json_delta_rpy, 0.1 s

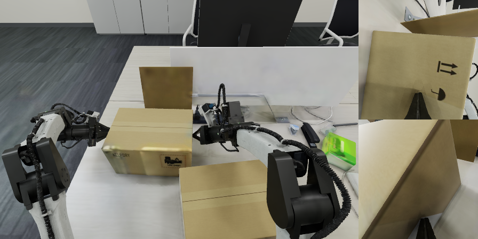R 495 -43 114, 40 70 -58, 53 -70 -48, 0. L 501 288 122, 40 -84 -37, 15 -34 93, 0. Camera 4 -4 693, 71 3 -71, 3 -100 -1

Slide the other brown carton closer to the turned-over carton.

{"right": {"position": {"x": -0.5, "y": -8.4, "z": -2.6}, "rotation": {"roll": -0.6, "pitch": 0.4, "yaw": -1.1}}, "left": {"position": {"x": -1.8, "y": 18.6, "z": -2.7}, "rotation": {"roll": 0.9, "pitch": 0.1, "yaw": 2.0}}}
